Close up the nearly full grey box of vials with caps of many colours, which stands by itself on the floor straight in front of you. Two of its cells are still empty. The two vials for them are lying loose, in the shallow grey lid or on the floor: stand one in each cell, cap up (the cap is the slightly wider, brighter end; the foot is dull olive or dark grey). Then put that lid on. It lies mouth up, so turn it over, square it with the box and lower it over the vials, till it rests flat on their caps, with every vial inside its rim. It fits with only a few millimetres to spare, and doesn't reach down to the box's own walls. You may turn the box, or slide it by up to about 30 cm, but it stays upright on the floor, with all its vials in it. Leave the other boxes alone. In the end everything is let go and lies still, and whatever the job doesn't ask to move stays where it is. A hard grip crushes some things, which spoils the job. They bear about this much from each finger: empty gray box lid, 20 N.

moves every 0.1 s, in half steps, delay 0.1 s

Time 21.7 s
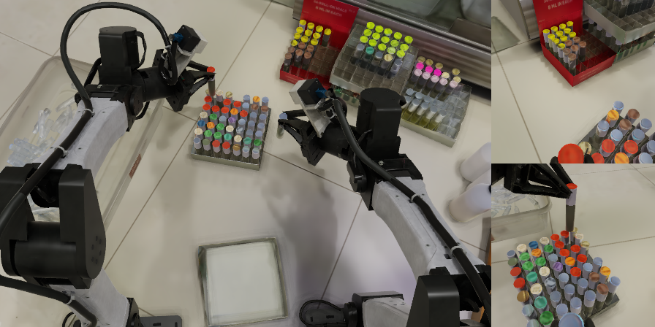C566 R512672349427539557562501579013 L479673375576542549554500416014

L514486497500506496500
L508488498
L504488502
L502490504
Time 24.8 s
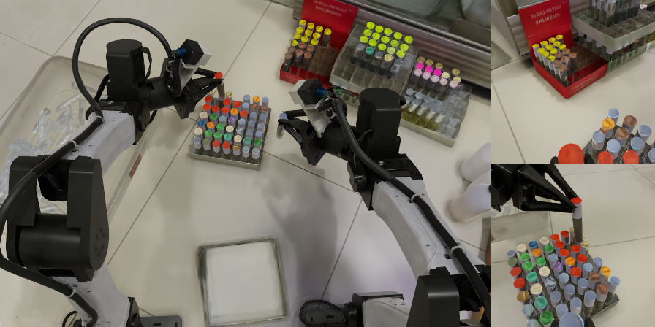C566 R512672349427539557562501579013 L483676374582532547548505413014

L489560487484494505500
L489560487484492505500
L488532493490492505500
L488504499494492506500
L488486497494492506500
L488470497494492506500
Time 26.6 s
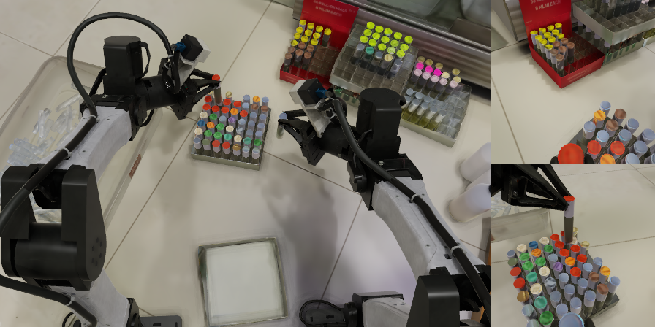C566 R512672349427539557562501579013 L482675372579539547551498414014

L498492502
L498496500
L500496500
L502496500
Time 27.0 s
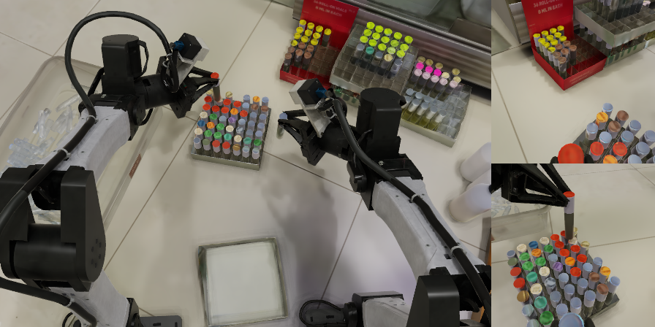C566 R512672349427539557562501579013 L481674372579538547552499414014

hold
hold
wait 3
L504506498
L504514500
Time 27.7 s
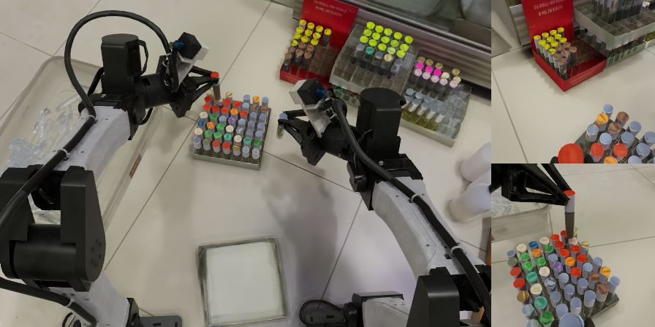C566 R512672349427539557562501579013 L481673373580537548551500414014

L504524498
L506534496
L504540498492500502500
L504544502488500501500
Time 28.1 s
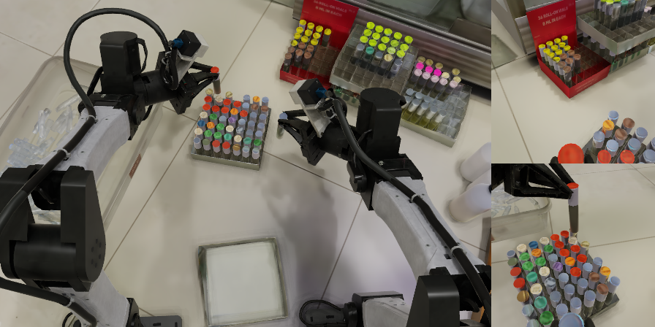C566 R512672349427539557562501579013 L481672374580535549551504414014

L504544508488500501500
L503544514488500501500
L503536514488500501500
L501528510488500501500
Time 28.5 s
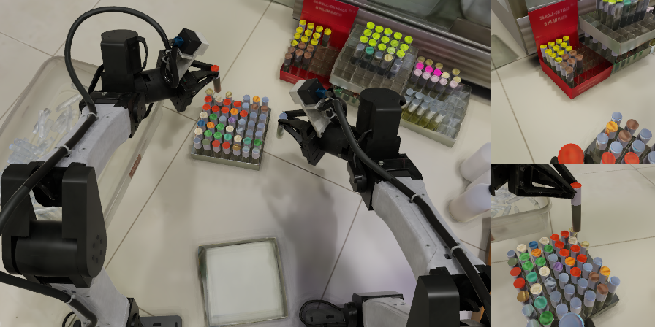C566 R512672349427539557562501579013 L481672375580535549551504414014

L502516506490500501500
L502512502490500501500
L500518494490500501500
L501520488492500500500
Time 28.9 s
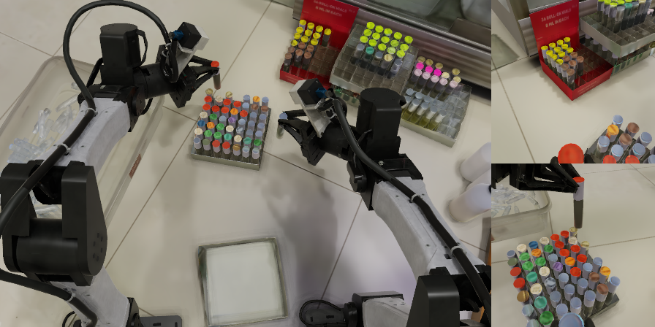C566 R512672349427539557562501579013 L481670376580536549551502414014

L501520484494500500500
L501522478494500500500
L502526472492500502500
L502532470490500501500
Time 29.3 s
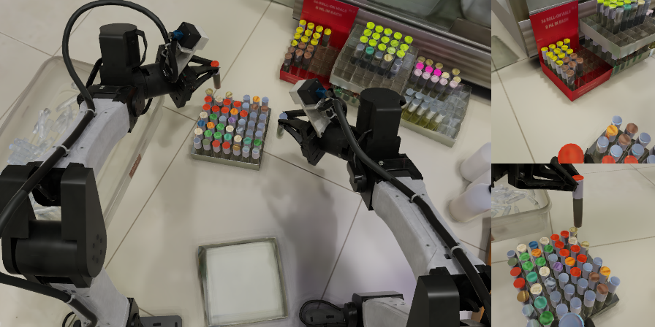C566 R512672349427539557562501579013 L481670375580536549551503414014

L501534474490500501500
L501536478490500501500
L501534482490500501500
L501532484492500502500
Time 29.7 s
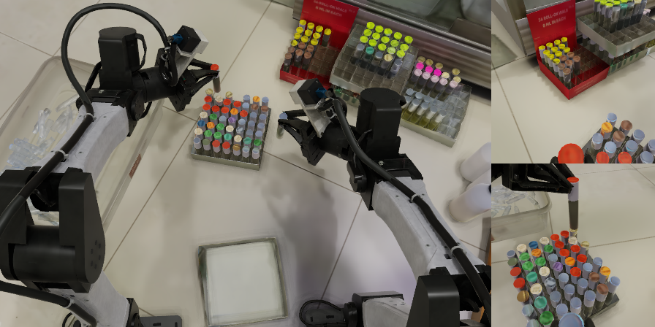C566 R512672349427539557562501579013 L481670374580536549551502414014

L501530484492500502500
L501530484492500500500
L501524490494500500500
L502514494
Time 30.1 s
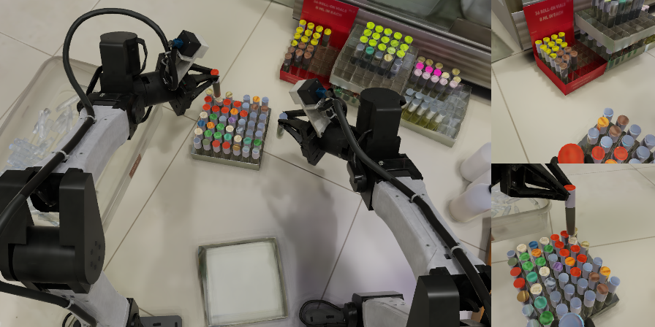C566 R512672349427539557562501579013 L481672372580537548551500414014

L502508498
L502506498
L502504500
hold
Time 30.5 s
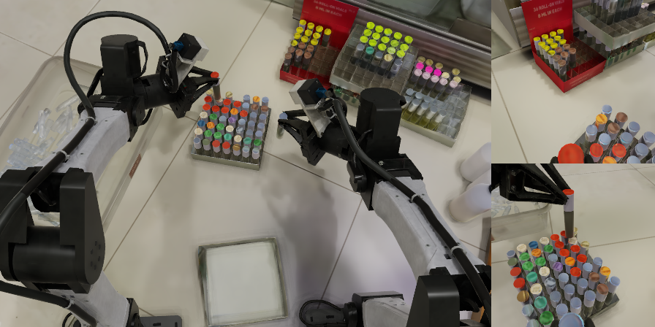C566 R512672349427539557562501579013 L481673372580537548551500414014

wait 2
L502518500494500500500
L502532502490500501500
L500546504488500501500
L500558504484500501500
L500552504486500501500
L500538504490500501500
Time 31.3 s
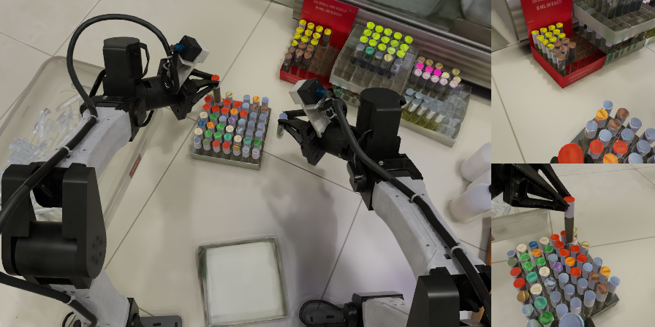C566 R512672349427539557562501579013 L481676372580538547551498414014

L500534508494500502500
L499534512496500502500
L499534516500498502500
L499534518500498502500
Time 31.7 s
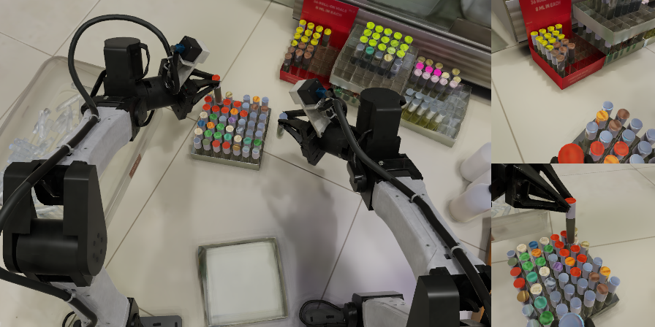C566 R512672349427539557562501579013 L482676373580537547551499414014

L497520512500498502500
L498504506502498502500
L498482502506498502500
L498460500512498501500
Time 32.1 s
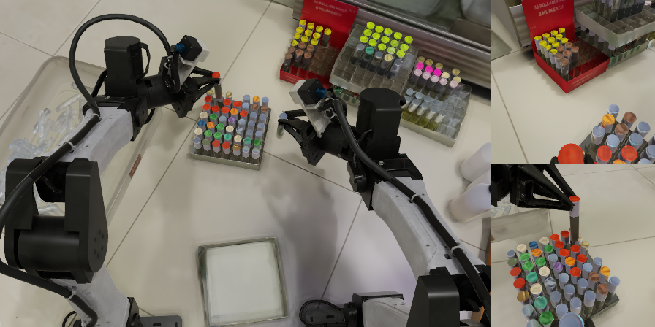C566 R512672349427539557562501579013 L482676374580536548551501414014

L498446498514498501500
L498438496516498501500
L498464494506498502500
L496492492496498502500
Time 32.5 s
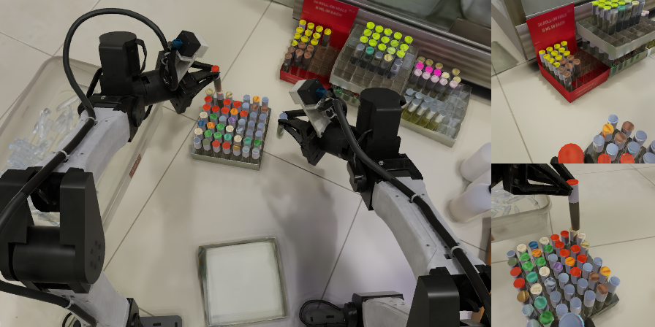C566 R512672349427539557562501579013 L482670373580533550551506414014

L496510494490498501500
L496512496492498502500
L498512496492498502500
L498510498494498502500
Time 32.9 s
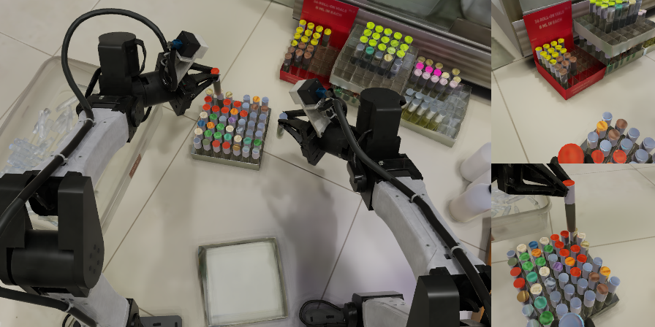C566 R512672349427539557562501579013 L482670372580535548551503414014

L498514500494498502500
L498518502494498502500
L498520502492498502500
L498520502492498502500
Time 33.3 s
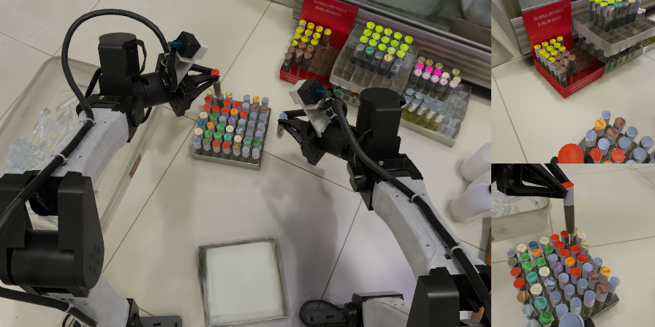C566 R512672349427539557562501579013 L482671372580535548551502414014

L500520502494498502500
L500518504494498502500
L498518504494498502500
L498518504494498502500
L498518504494498502500
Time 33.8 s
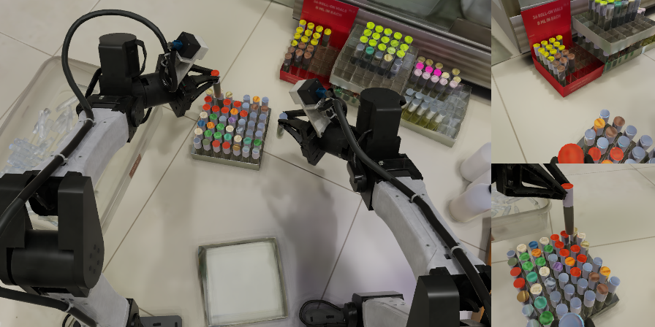C566 R512672349427539557562501579013 L482671371580536548551501414014

L498516504
L498514504
L498508504
hold
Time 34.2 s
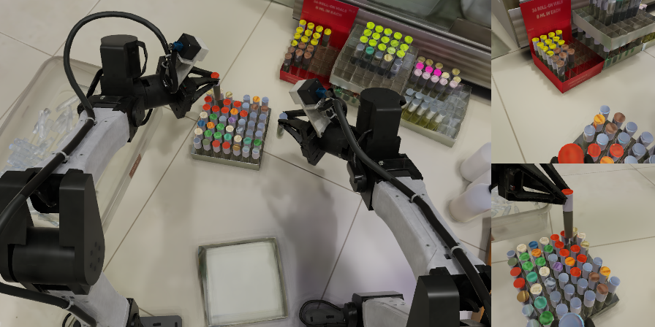C566 R512672349427539557562501579013 L481673371580537547551499414014

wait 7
L500496502
L500496502
L502496502
L502496502
L500496502
L500496502
L500496502
L500496502
L502516502498500500500
L502534500496500500500
L502540500494500498500
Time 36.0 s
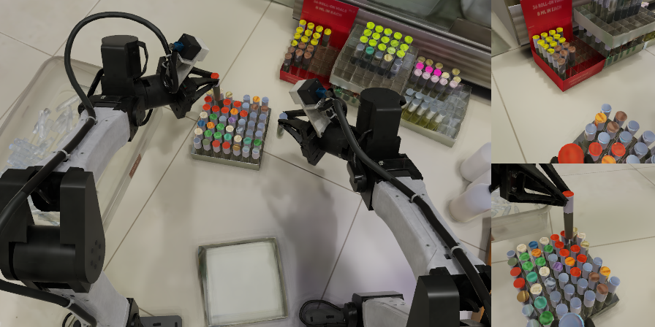C566 R512672349427539557562501579013 L481674372580538547551499414014

L500544496494500500500
L501546490494500500500
L501544486494500500500
L499546484492500500500
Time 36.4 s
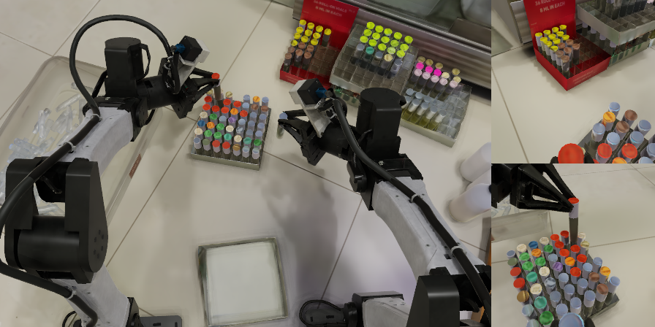C566 R512672349427539557562501579013 L481678374580537548552500414014

L499544484492500500500
L499544484492500500500
L499542484492500500500
L499538484492500500500
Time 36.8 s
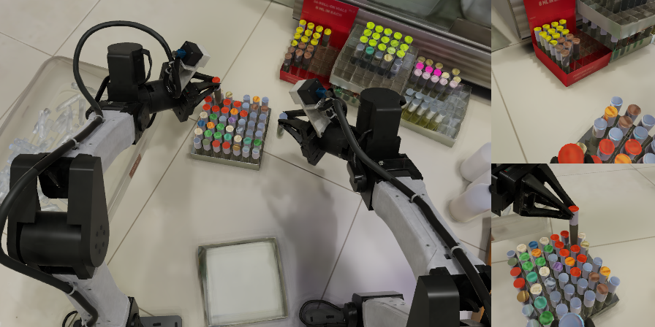C566 R512672349427539557562501579013 L481681374580537548552500414014

L501534486496500500500
L501534486498500500500
L499532486
L499532484492500500500
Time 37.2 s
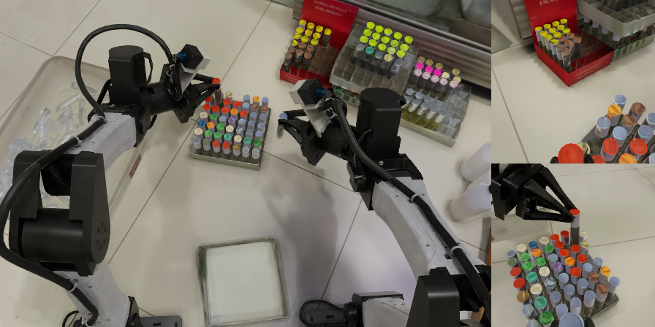C566 R512672349427539557562501579013 L481682374580536549552502414014

L499528484494500500500
L499526484494500500500
L499526484492500500500
L501524482492500500500
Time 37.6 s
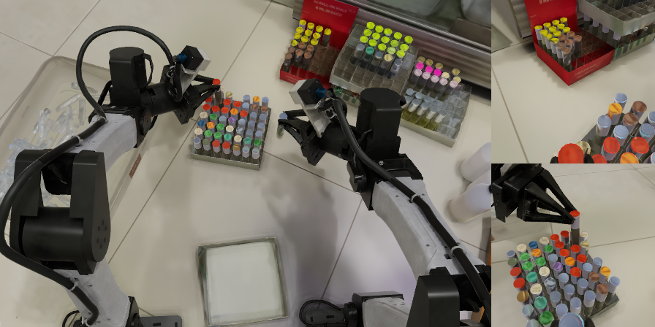C566 R512672349427539557562501579013 L481684374580536549552502414014

L501518486
L500510492
hold
hold
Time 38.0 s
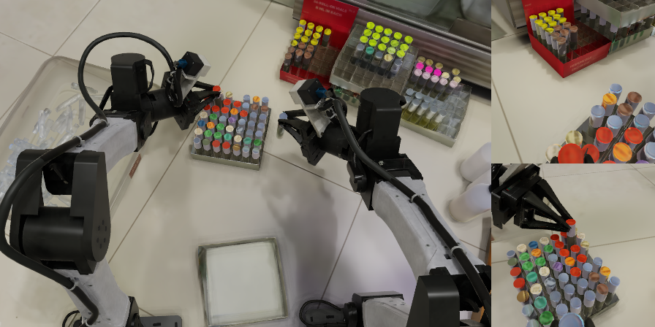C566 R512672349427539557562501579013 L481686373580537548552499414014

hold
L500506500
L500510500498500500500
L500516498
L500520498494500500500
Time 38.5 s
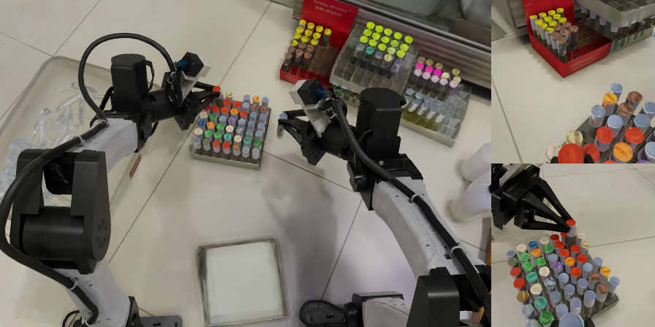C566 R512672349427539557562501579013 L481687372580537548552499415014

L500520498494500500500
L500516500
L500516500496502500500
L500518500496502500500
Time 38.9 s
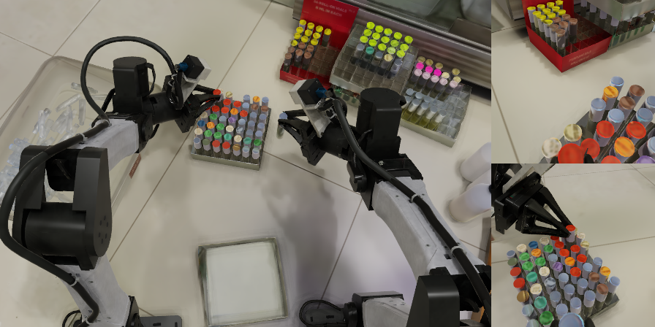C566 R512672349427539557562501579013 L481689372580538547552497415014

L500516498
L502510494500502500500
L504500498506502500500
L504496500510502501500
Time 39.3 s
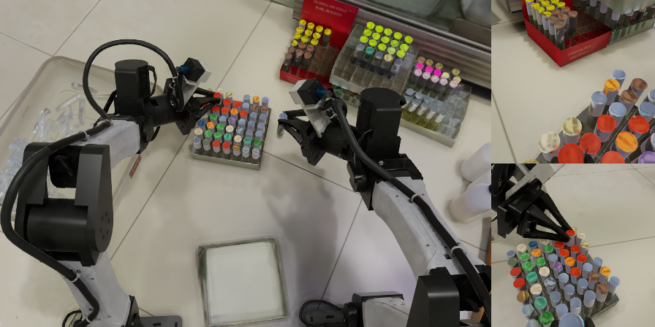C566 R512672349427539557562501579014 L481692372580539547552496415014

L502494502508500500500
hold
hold
hold
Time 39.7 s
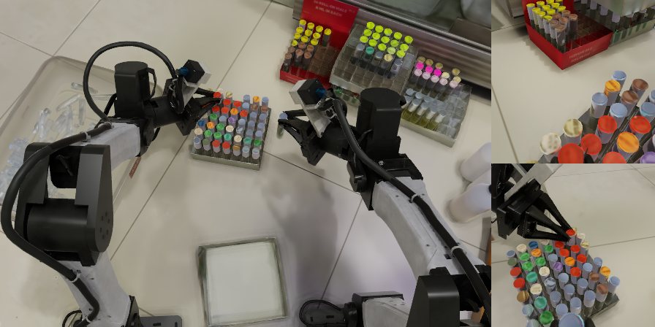C566 R512672349427539557562501579014 L481692372580537548552498415014

hold
hold
L498498500502500500515
L500498500502500500515
L500498500500500500509
